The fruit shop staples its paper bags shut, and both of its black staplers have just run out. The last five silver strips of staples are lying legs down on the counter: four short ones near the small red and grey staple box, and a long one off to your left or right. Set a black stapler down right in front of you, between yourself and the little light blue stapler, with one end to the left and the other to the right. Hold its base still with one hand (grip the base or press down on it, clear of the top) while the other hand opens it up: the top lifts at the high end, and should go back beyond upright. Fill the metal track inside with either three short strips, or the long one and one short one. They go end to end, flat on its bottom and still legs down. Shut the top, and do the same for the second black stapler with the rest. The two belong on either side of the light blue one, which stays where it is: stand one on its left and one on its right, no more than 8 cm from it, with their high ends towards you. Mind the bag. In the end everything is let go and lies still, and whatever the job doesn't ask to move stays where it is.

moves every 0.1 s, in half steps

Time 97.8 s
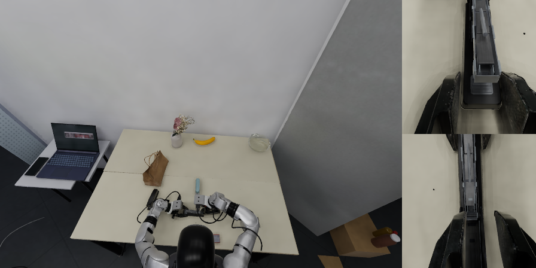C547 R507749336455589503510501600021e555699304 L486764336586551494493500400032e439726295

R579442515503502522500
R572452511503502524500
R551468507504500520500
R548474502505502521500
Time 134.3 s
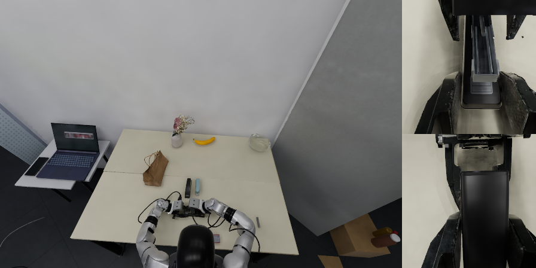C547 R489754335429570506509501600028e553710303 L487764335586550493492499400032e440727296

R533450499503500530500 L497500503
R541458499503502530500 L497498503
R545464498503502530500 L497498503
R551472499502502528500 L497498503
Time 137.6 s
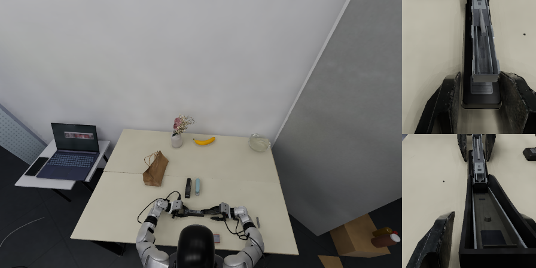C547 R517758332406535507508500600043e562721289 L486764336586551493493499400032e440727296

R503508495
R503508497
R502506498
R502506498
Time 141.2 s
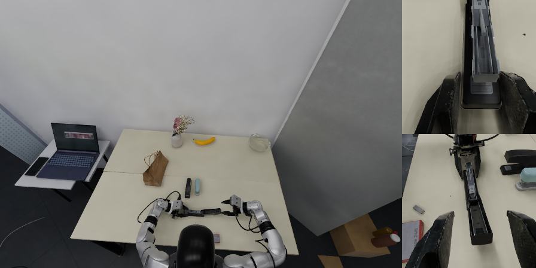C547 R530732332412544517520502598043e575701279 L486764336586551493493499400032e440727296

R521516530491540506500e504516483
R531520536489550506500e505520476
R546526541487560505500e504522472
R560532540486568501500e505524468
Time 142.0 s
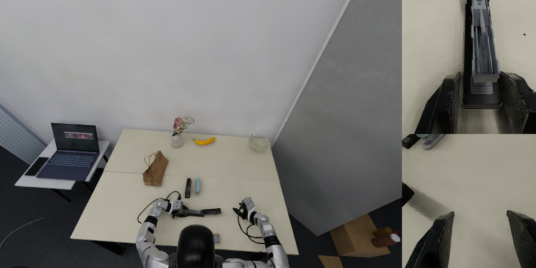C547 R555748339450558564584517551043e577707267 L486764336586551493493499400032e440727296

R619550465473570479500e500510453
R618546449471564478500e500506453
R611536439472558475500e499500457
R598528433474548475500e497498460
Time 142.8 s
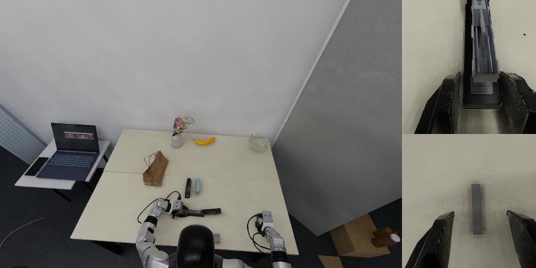C547 R586758321502581559600500496043e577707254 L486764336586551493493499400032e440727296

R504504491
R501506494
R501508494
R501508494
R501506494
R501506494
R501506494
R501506494
R501508494
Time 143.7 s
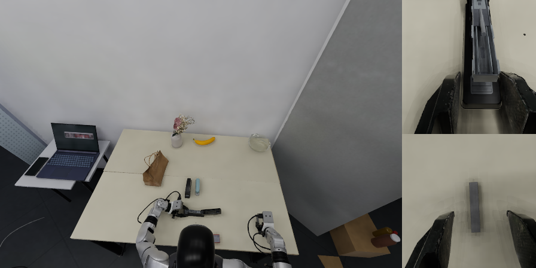C547 R586758321503581559600500495043e577707254 L486764336586551493493499400032e440727296

R501506496
R501504496
R502504498
R502504498
hold
R502504498
R502504498
R502504498
R502504498
R502504498
hold
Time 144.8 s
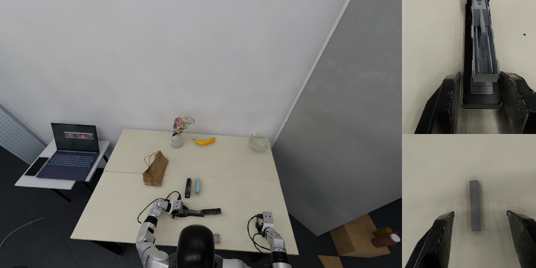C547 R586759320503581558600500495043e577707254 L486764336586551493493499400032e440727296

hold
R499508496498500498479
R497512495498498498479
R495510497500498500488
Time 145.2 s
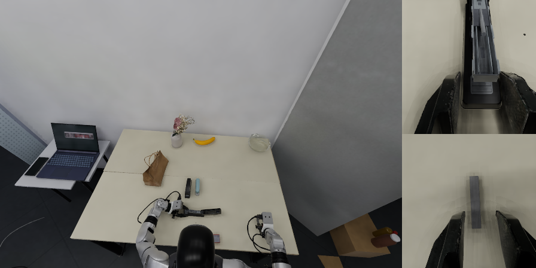C547 R586760320503582557600500495023e577708254 L486764336586551493493499400032e440727296

R496510499500496500500
R493512497
R495512497
R498512498
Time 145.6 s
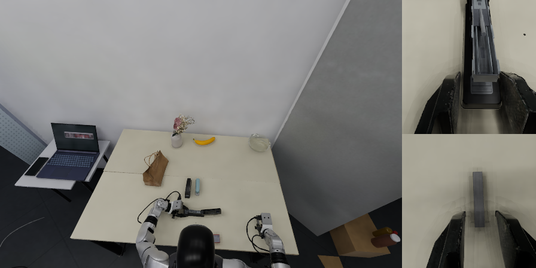C547 R585762319502582557600500496023e576709254 L486764336586551493493499400032e440727296

R498514498500498500500
R498510500
R500510502
R500510502
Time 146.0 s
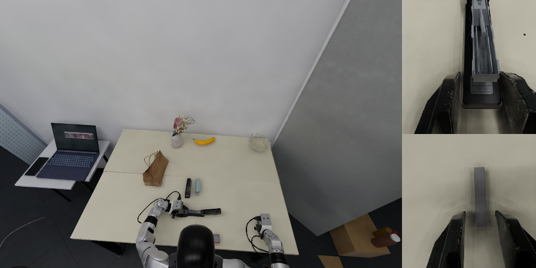C547 R585764319502582557600500497023e576710254 L486764336586551493493499400032e440727296

R500512502
R500512500
R500514500
R499518496
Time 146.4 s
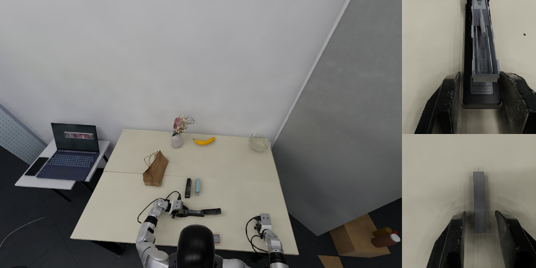C547 R585765321502581559600500497023e576711254 L486764336586551493493499400032e440727296

R500500500500500500500
R500500500500500500500
hold
hold
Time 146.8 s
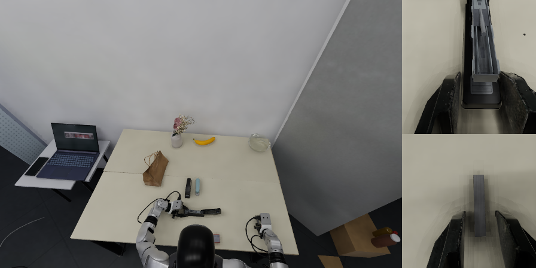C547 R585765321502580560600499497023e576711254 L486764336586551493493499400032e440727296

hold
R500502498498500500477
R500502498498500500477
R500502498500500500490
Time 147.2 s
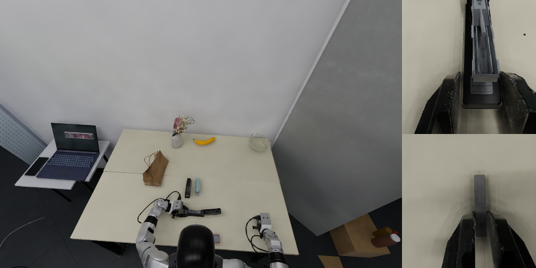C547 R585765321502580560600500498008e576711254 L486764336586551493493499400032e440727296

R500502498500500500492
R500502498500500500492
R500502498498500500492
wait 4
R500484498
R500466498
R482450518502492500492
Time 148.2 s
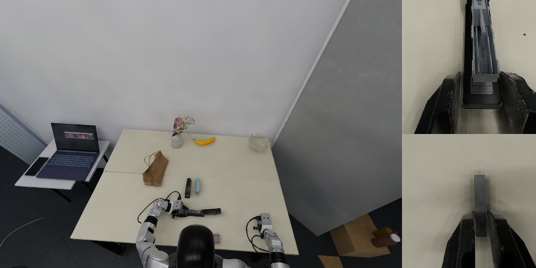C547 R585762320502582558600499498008e576709255 L486764336586551493493499400032e440727296

R463438547506484501492
R443446547502474502492
R432458534500468502492
R436474518498470500492
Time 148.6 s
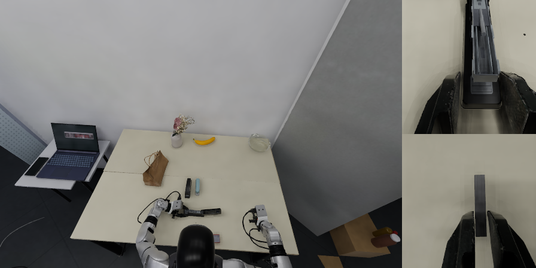C547 R577754328494580559599499512008e578706260 L486764336586551493493499400032e440727296

R432472515500466502492
R426470516500464502492
R435474512500468502492
R433476511498468500492
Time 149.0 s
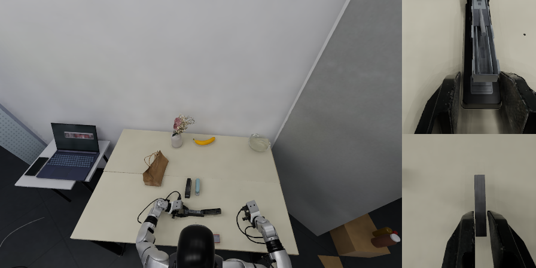C547 R565749330482580557595499531008e578704264 L486764336586551493493499400032e440727296

R430474507498466500492
R438478506500470500492
R437482502498468500492
R429478505498464500492
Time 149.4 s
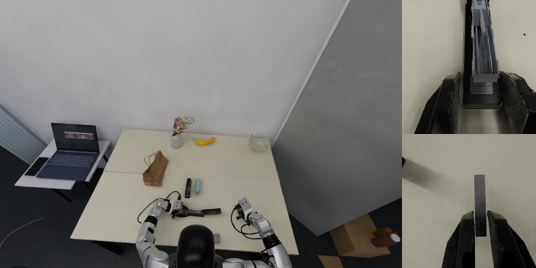C547 R554745332471580552587500549008e578703269 L486764336586551493493499400032e440727296

R446482506500472500492
R447490499498472498492
R437488502500468500492
R446486506502474500492
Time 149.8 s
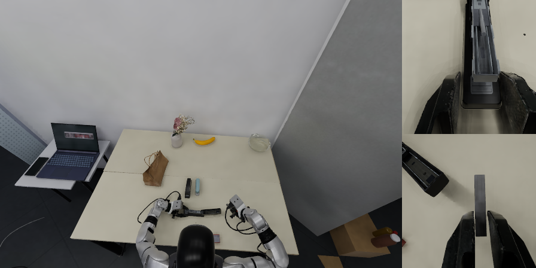C547 R543742333462580545577500564008e577703275 L486764336586551493493499400032e440727296

R445492502500474500492
R435486502500468500492
R444486504500472500492
R443492502500472498492
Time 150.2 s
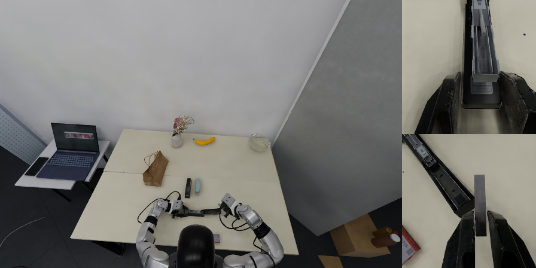C547 R533740333455581538565501576008e574703282 L486764336586551493493499400032e440727296

R435492502500468498492
R437490504502470500492
R439496503500470500492
R431496505500466500492
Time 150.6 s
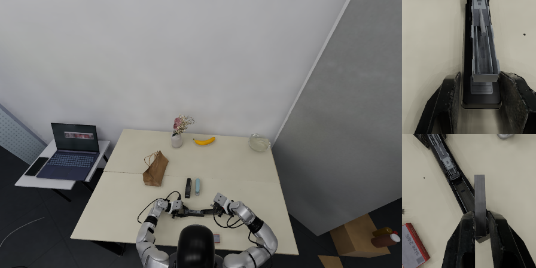C547 R522739333448581528550502587008e570704289 L486764336586551493493499400032e440727296

R436494506502470500492
R436500506504470499492
R427502504502468500492
R432500507504470501492
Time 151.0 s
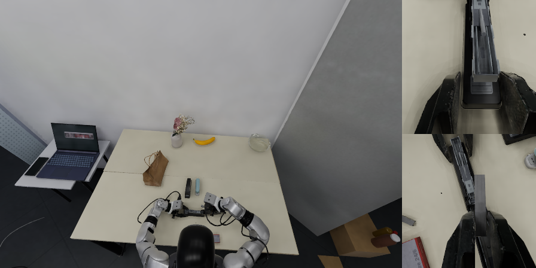C547 R510739333444581517533502595008e564704297 L486764336586551493493499400032e440727296

R436510508504472501492
R432520507504470501492
R424522507504468501492
R453512508506480501492
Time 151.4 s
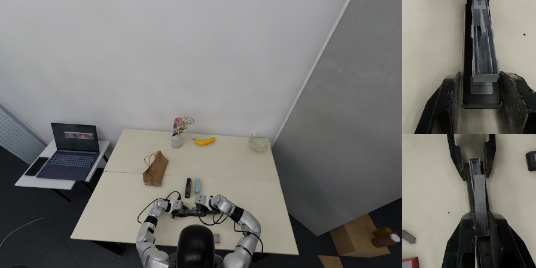C547 R499744333442581508517503598008e557706302 L486764336586551493493499400032e440727296

R469516507506488501492
R473518506506490501492
R468524505504490501492
R473520506504492501492
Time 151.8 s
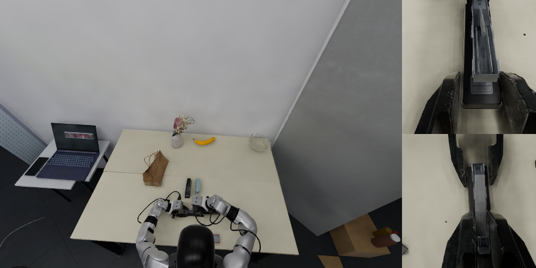C547 R496748334442581505513503599008e554708304 L486764336586551493493499400032e440727296

R477514505505494503492
R481510506505494503492
R480506504505494503492
R480504504505494503492
